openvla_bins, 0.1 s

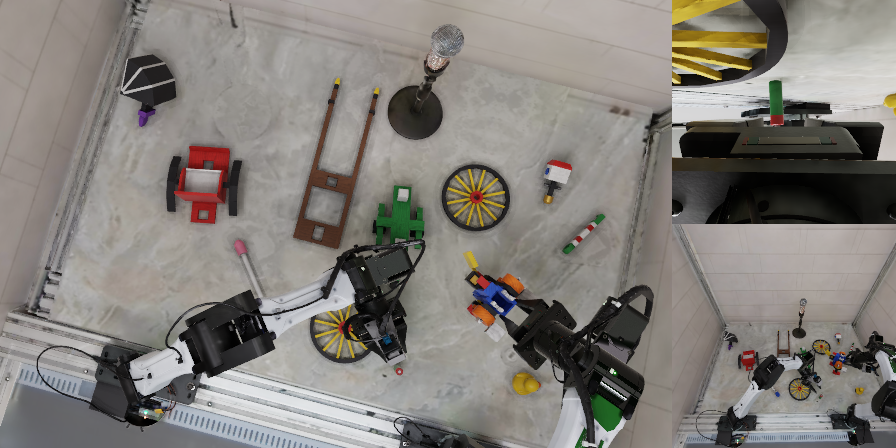R 304 152 952, -36 -30 88, 69 -72 4, 32. L 111 245 1064, 41 85 33, 90 -43 0, 35. Camera 1139, 0 -13 -99

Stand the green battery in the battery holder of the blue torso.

128 128 128 128 128 128 54 128 128 128 128 128 128 97
